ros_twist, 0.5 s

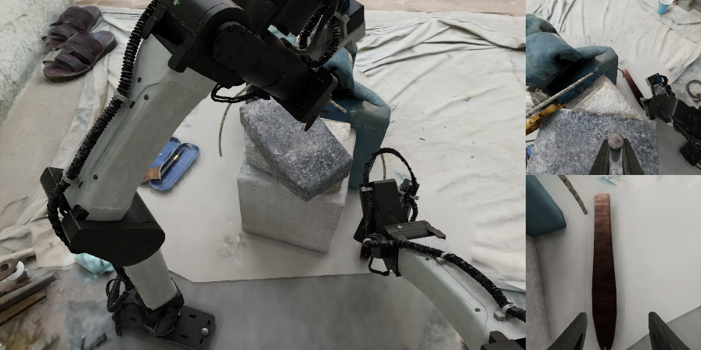R 283 -160 81, 55 -15 -82, -24 -97 1, 55. L 283 19 413, 53 -41 -74, -61 -79 1, 12. Camera -116 -17 782, 54 17 -82, 29 -96 -1

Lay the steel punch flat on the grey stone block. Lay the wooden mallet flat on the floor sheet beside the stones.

right_twist: {linear: {x: 0.000, y: 0.000, z: 0.000}, angular: {x: 0.00, y: 0.00, z: 0.00}}
right_gripper: {position: 0.056}
left_twist: {linear: {x: -0.002, y: 0.004, z: -0.056}, angular: {x: 0.12, y: 0.17, z: 0.00}}
left_gripper: {position: 0.008}
